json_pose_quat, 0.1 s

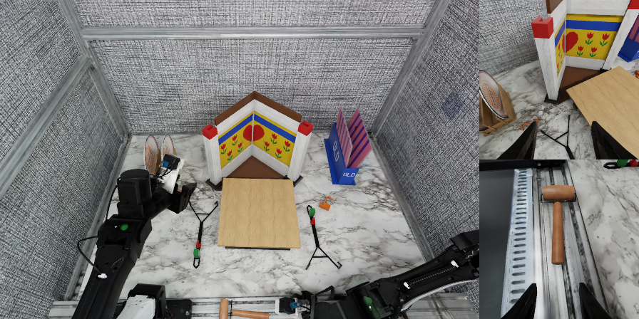R -14 -54 46, 10 76 -64, 99 -13 0, 45. L 284 216 266, 79 -45 -42, -50 -87 -1, 56. Camera -151 66 873, 65 -1 -76, -2 -100 0
{"right": {"position": [-0.014, -0.054, 0.046], "rotation": [0.278, -0.681, -0.599, -0.317], "gripper": 0.045}, "left": {"position": [0.284, 0.216, 0.266], "rotation": [0.134, 0.814, -0.219, 0.521], "gripper": 0.056}}

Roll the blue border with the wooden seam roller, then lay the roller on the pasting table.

{"right": {"position": [-0.016, -0.045, 0.049], "rotation": [0.286, -0.676, -0.594, -0.329], "gripper": 0.044}, "left": {"position": [0.284, 0.216, 0.265]}}
